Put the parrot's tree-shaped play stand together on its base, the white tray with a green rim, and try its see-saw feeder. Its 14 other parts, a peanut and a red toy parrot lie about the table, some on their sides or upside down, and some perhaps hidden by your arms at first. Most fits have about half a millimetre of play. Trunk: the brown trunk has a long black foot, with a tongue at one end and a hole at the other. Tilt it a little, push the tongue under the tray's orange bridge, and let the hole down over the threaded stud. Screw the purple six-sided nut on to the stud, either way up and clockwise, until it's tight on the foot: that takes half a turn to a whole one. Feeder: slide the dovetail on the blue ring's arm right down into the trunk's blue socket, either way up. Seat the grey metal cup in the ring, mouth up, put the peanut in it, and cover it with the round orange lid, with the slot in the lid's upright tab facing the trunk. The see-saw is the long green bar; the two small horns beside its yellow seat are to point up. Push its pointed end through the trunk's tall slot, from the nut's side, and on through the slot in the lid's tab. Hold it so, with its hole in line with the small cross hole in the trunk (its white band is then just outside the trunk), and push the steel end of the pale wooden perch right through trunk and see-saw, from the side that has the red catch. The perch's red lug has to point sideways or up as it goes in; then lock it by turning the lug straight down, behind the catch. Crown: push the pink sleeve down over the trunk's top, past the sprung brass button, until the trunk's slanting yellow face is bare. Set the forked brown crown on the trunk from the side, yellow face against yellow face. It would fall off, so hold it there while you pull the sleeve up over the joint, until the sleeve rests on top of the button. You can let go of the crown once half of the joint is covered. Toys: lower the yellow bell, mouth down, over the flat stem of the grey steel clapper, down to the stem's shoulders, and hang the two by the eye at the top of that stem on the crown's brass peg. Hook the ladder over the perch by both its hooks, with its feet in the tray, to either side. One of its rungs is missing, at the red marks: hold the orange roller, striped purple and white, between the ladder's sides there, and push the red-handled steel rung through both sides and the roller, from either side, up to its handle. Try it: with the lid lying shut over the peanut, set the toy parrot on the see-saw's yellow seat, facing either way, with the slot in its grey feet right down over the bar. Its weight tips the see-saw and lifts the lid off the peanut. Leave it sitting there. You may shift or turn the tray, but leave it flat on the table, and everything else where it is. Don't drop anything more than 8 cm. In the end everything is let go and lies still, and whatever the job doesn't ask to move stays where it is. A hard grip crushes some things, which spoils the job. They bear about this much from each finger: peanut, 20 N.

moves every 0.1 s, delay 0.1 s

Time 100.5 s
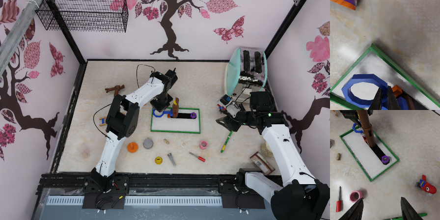C560 R560686351448574543563500577055 L495720377501600500574499567008

L500501500500501500525
L500501499500501499520
L500497498
L500494499
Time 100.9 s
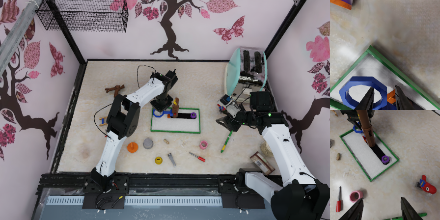C560 R560686351448574543563500577055 L495722377501600499574500567032

L501492500
L501492500
L500484500
L498476500
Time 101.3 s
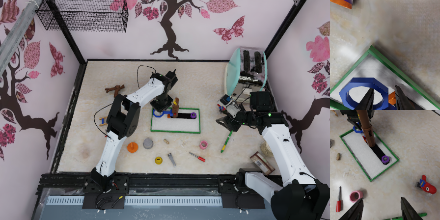C560 R560686351448574543563500577055 L495723377501600499575500566032

L495469498501502498500
L494463497501505496500
L488461493502509494500
L483461492503512491500
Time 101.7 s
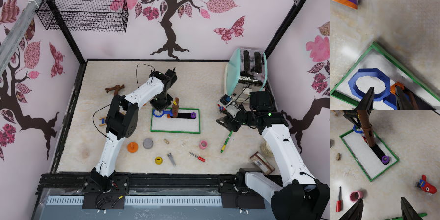C560 R560686351448574543563500577055 L494718376502600499577499564032

R487505497494502499513 L477466487504516490500
R475510494489503498513 L476472486505519488500
R463513492485506496508 L478477487507521487500
R462512495485510494500 L481479489508523487500
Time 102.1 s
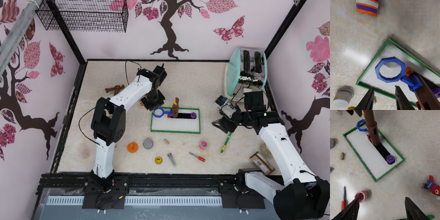C560 R555689348448578536562505578067 L486708371510599499585492553032

R474505501490511494500 L489483495508519489500
R475502504493513494500 L491484496509518490500
R472502503494513494500 L490486495510517490500
R467502501494512495500 L487486492509516491500
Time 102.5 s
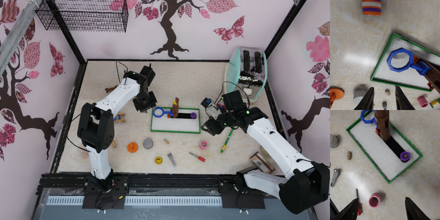C560 R544694345456586527566511574068 L479705367519598501591482536032

R464502500494512496500 L487483494511516491500
R463501501495513496500 L489483497513516491500
R459500500495512496500 L488485495513516491500
R471498502497510497500 L493488498510512493500
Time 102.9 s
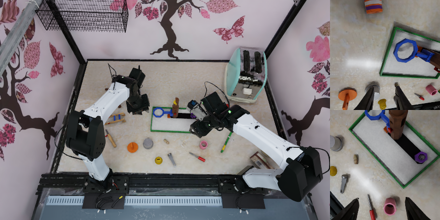C560 R532697342463590521571513569068 L473702363526596504594474522032

R472499501498510497500 L493487499511512493500
R470501498498510496500 L493487499512513493500
R461503494497509495500 L489487496513514493500
R470502496498508496500 L492486499511511494500
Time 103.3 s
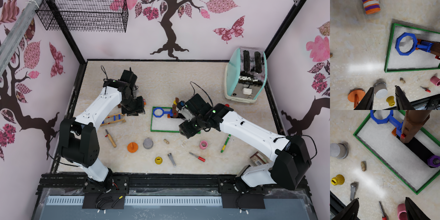C560 R523698341467592519575513565068 L470700361531595507594468511032

R473502497499509496500 L494486499512512495500
R471503495499509495500 L493487498513513495500
R462504493499509494500 L489487495514514495500
R471503494499507495500 L492487498512511495500
